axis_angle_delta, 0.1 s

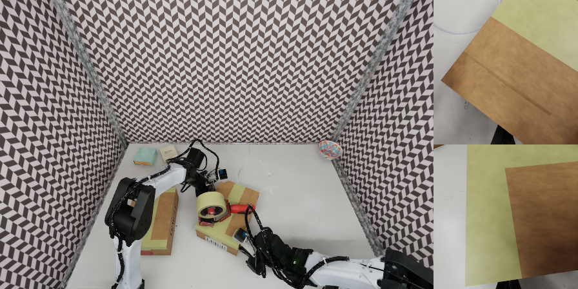R 168 -47 42, 38 60 -70, 85 -53 0, 0. L 396 64 69, 12 -54 -84, -98 -18 -3, 0. Camera -91 28 856, 70 3 -72, 2 -100 -1

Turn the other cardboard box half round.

right position: 1.5 4.4 2.3; rotation: 0.55 -0.34 -0.76 10.0; gripper: 0.0
left position: -0.4 -3.1 -0.5; rotation: 0.21 0.26 -0.94 9.5; gripper: 0.1
